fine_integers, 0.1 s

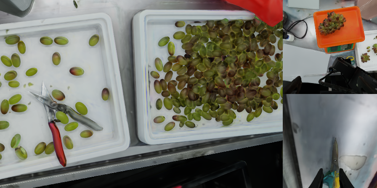R 216 142 25, 0 0 -100, 98 19 0, 28. L 275 254 385, 47 -1 -88, 0 -100 2, 93. Camera 377 -51 1054, -4 -38 -92, -4 -92 39
21580,14240,2483,-19962,-24223,23,2839,27523,25361,38520,30328,86,7563,9320

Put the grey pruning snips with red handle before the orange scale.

21957,13751,8100,-21122,-23138,-256,2926,27522,25353,38522,30324,86,7564,9320
